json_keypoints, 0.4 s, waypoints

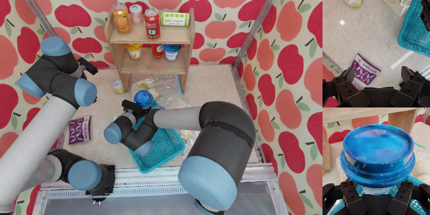R 339 62 164, 74 -36 -57, -45 -89 -1, 67. L 334 305 300, -2 2 -100, -67 -74 -1, 85. Camera -104 -21 967, 47 -1 -88, -6 -100 -1
{"right": {"points": [250.3, 106.1, 232.4, 358.2, 101.3, 164.3, 319.2, 23.4, 163.7]}, "left": {"points": [336.2, 302.1, 419.8, 298.9, 266.0, 299.6, 369.5, 343.6, 300.1]}}

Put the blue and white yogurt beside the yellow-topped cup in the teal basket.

{"right": {"points": [185.4, 101.4, 169.8, 293.4, 97.1, 101.9, 255.3, 18.8, 102.1]}}
